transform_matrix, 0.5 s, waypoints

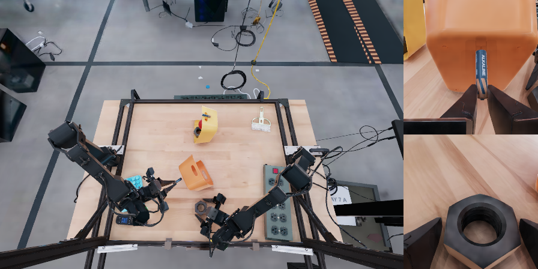R -219 13 17, 40 75 -53, 89 -46 0, 72. L -129 132 136, 41 -79 -45, -89 -46 1, 9. Camera -254 1 924, 41 1 -91, 1 -100 -1
right matrix: 0.243 0.886 0.395 -0.219 0.472 -0.464 0.749 0.013 0.847 0.005 -0.531 0.017; gripper: 0.072
left matrix: 0.211 -0.889 0.407 -0.129 -0.399 -0.459 -0.794 0.132 0.892 0.005 -0.452 0.136; gripper: 0.009

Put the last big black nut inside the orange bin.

right matrix: 0.243 0.885 0.397 -0.218 0.471 -0.466 0.749 0.014 0.848 0.005 -0.530 0.016; gripper: 0.013
left matrix: 0.212 -0.889 0.407 -0.129 -0.398 -0.459 -0.794 0.132 0.892 0.007 -0.451 0.136; gripper: 0.000
